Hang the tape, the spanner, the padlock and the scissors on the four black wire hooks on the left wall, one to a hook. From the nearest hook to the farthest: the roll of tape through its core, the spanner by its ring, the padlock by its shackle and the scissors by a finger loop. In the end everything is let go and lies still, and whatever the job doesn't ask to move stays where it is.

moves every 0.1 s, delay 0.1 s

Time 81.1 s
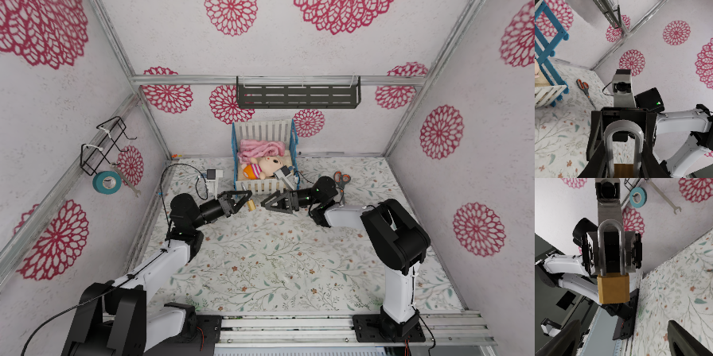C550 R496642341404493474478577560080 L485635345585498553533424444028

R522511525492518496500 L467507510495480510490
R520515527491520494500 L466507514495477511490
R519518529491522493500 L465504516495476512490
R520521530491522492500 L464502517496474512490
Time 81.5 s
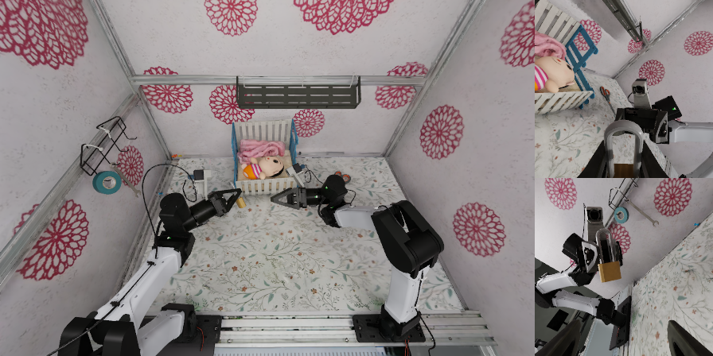C550 R504644349400495491491582557080 L475635347572507569551427454028

R522524530491523490500 L463502517496474513490
R524526530492522489475 L462502517496473513490
R525527528492522487475 L460501517496473513490
R527529527492521486487 L459500516497473513490
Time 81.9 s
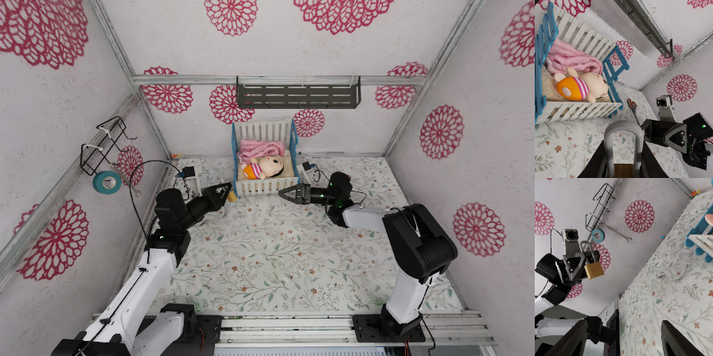C550 R511647358401502513509585551062 L466634352552517584568433471028

R529532525491520485500 L460498515498473513490
R531534523491519484500 L460496514498473513490
R532534522491518483500 L461494513499474513490
R532533520491517481500 L462494514499474513490
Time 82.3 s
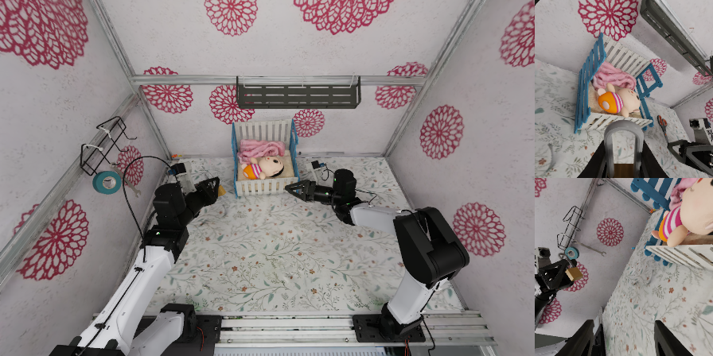C550 R519653366406516531528587541056 L454634357526524593581442492028

R533530520492516481500 L462497514498474513490
R533527519493514480500 L462499514497473513490
R535525518493513480500 L461497513497473513490
R536526516492512479500 L461495513498473513490
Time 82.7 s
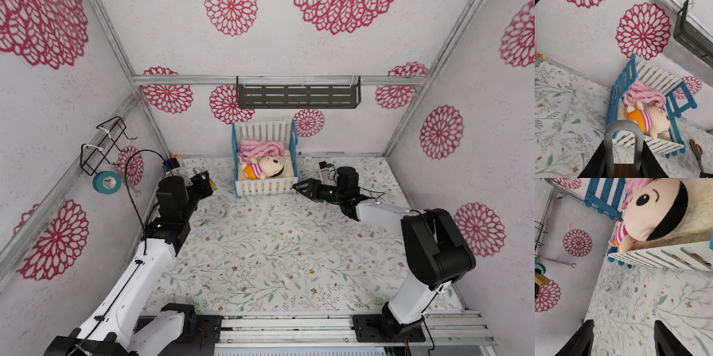C550 R528661373417534544549583528056 L444633362500528596587453514028

R537526514491511479500 L460494512499473513490
R538528512491510478500 L461494511499473513490
R538530510489509478500 L461493511499473513490
R539534507488507477500 L461491511499473513490
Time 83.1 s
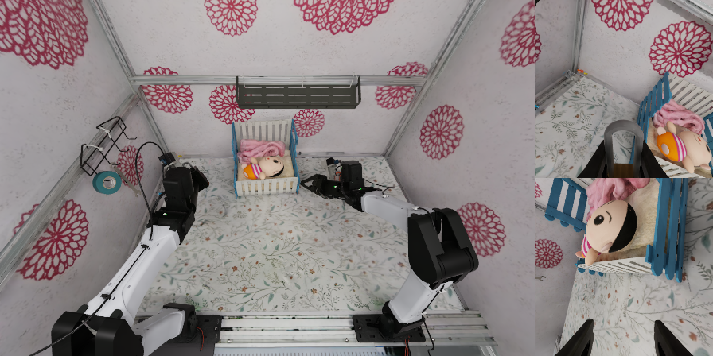C550 R538664379430550551565574516056 L434633367473529592586465536028

R540538506486506476500 L461490510499473513490
R541542504484505476500 L462490509500473513490
R541544502482504476500 L462489508500473513490
R541542499481503476500 L462489508500473513490
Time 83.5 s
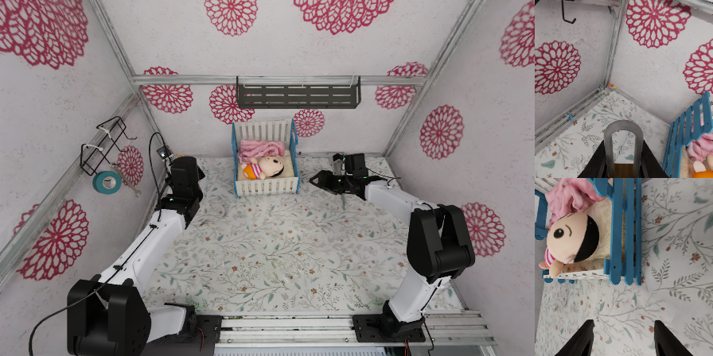C550 R549668384446566552580560506056 L424632372448526581579477557028

R541540497481502476500 L461487508501473513490
R542538494480501477500 L462486507501473513490
R542537492479500477500 L460487506501472513490
R542536490478499477500 L459487505501471513490
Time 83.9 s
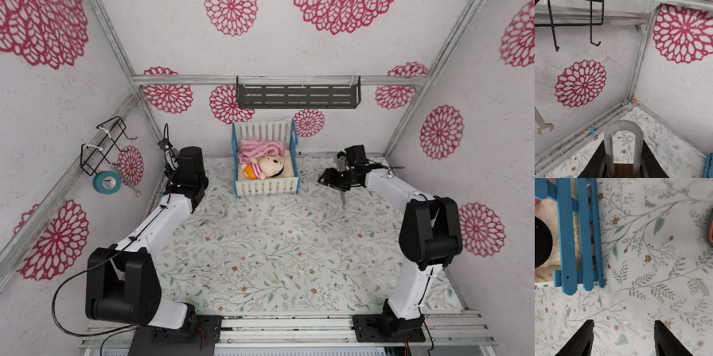C550 R559673388463581545590543496056 L415631377428520567566488574028

R541534488477498478500 L460488504501471513490
R540533485476497479500 L459488502501472513490
R540531483476496479500 L459489501500472513490
R530528480480496484500 L470490497501479509490
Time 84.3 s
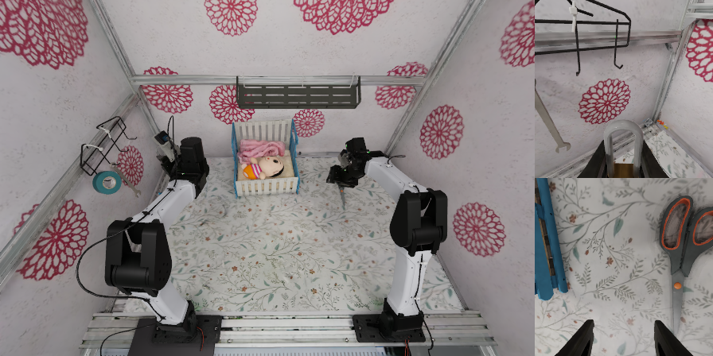C550 R570677391480592534597525491056 L404629381412509546546496589028

R526526478481496487500 L473491494501482507490
R522524479481496489500 L476491492500484506490
R520521484483497490500 L475492495501485505490
R518522485484497491500 L477496495500487504490
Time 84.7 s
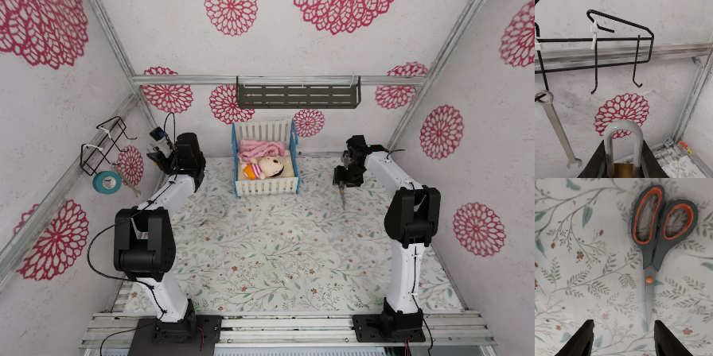C550 R576679391490597524599512491056 L396627382405502531531498595028

R516522481485498492500 L481500495499490503490
R514520483486498493500 L485500495499492502490
R512519484487498494500 L486499496499493502490
R511518486488498496500 L489500497499494501490
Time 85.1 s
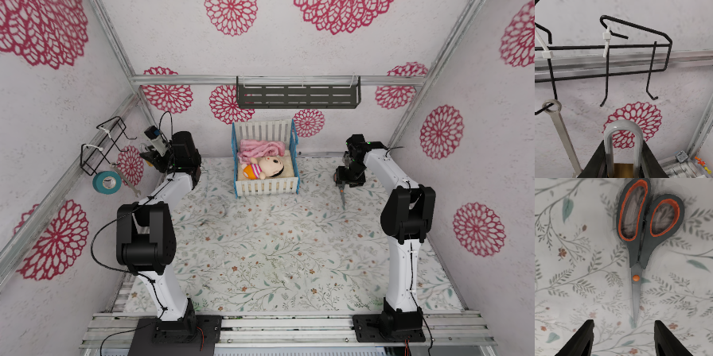C550 R579681390496598518599506492056 L392626381403499523523500597028

R510519485489498496500 L489501497499495501490
R510519485489498496500 L488503497499496500490
R508518487489499496500 L489503497499496500490
R507518488490499497500 L491503497499497500490
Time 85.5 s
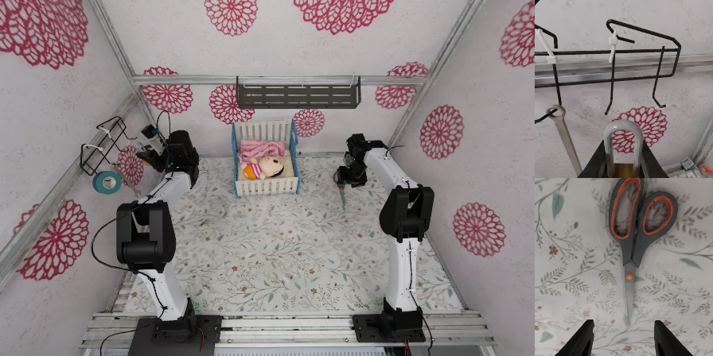C550 R581681390499599515600503492056 L389625380402498519519499598028

R506518488491499498500 L494504499
R505518486491499498500 L496505499
R505518486491499498500 L496505500
R505518486491499499500 L496505500
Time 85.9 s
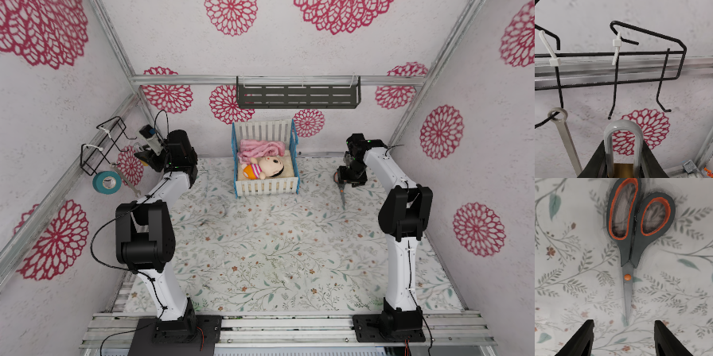C550 R582681390500599515600502492056 L388625380402498518518499598028

R504517488492499499500 L496505500
R503514490493499499500 L497503499
R501509493496499499500
R499503497
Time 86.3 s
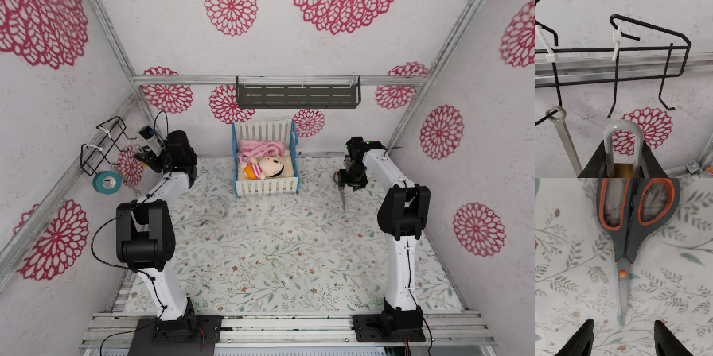C550 R583685388501600508600500493056 L387626380401498517517500599028

hold
R498497502
R499496502
R499498502 L499500499
R500499502 L497500498500499500490
R500502503 L494500497
R500505503 L492500496500498500490
